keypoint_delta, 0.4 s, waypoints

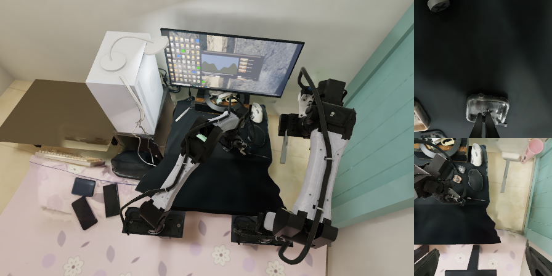R 286 637 385, 4 89 45, 100 0 -8, 92. L 116 1039 533, 0 100 0, -61 0 -79, 2. Camera 1062, 1 88 48, 100 -1 0

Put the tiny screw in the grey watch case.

R500500500500500500500500500 L500500500490500488509501511
